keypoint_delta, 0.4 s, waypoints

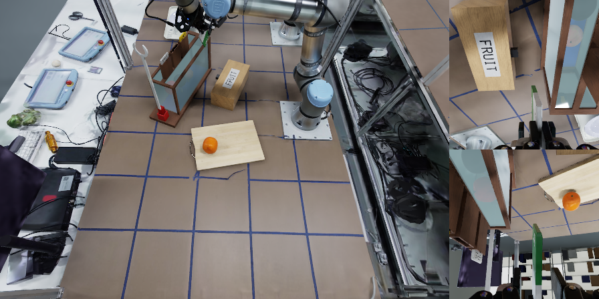R -60 649 964, -34 52 -79, 92 1 -39, 34. L -76 620 923, 19 87 46, -92 0 38, 6. Camera 1017, 3 87 49, 100 -4 0

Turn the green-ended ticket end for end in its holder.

R496506492533500486469499512 L500501500505499498494499503
